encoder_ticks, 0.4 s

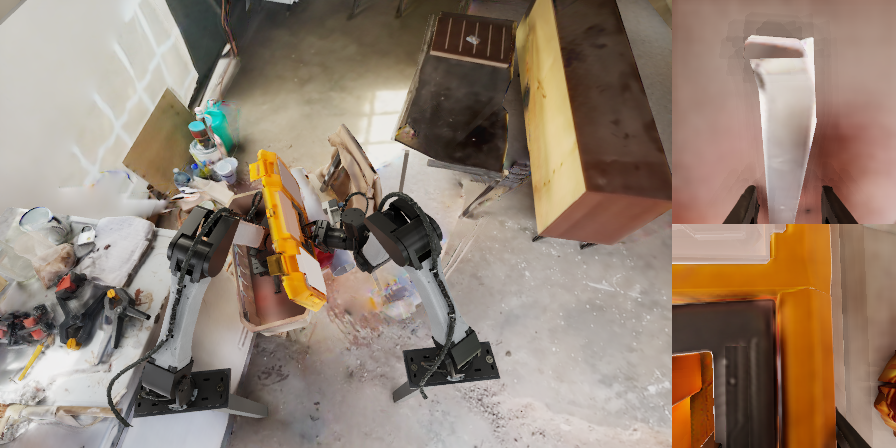R joints 28 137 53 65 -38 68, 385 19 12, 36 90 -25, 8 -29 -95, 52. L joints -26 145 80 -24 4 -36, 350 123 -157, -2 -8 -100, 17 -98 7, 38. Camera -113 -45 916, 50 -3 -87, -9 -100 -2
2372,3602,2654,2790,1613,2827,52,1748,3698,2954,1777,2099,1641,38

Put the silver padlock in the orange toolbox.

2372,3602,2654,2791,1613,2828,11,1845,3386,2820,1653,2245,1739,38
